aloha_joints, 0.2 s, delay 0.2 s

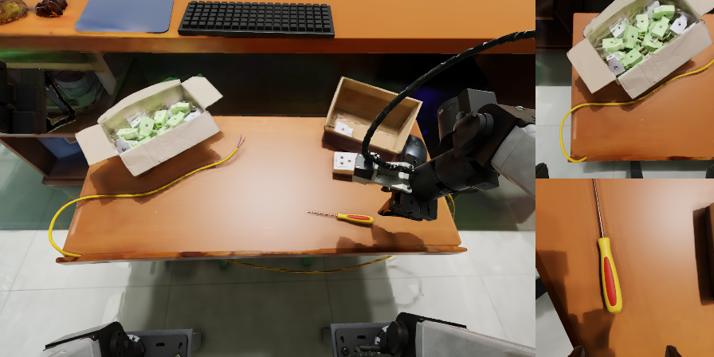R joints -13 83 56 -60 -15 -83, 249 -243 102, 11 23 -97, 94 -33 3, 48. L joints 13 76 98 -83 7 12, 275 274 324, 50 0 -87, -1 -100 0, 93. Camera 53 0 572, 47 -3 -88, -3 -100 2
[0.230, 1.322, 1.710, -1.448, 0.121, 0.210, 1.00, -0.220, 1.441, 0.981, -1.052, -0.255, -1.457, 0.51]

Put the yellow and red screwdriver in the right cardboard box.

[0.230, 1.322, 1.710, -1.448, 0.121, 0.210, 1.00, -0.198, 1.483, 0.939, -1.024, -0.259, -1.535, 0.52]
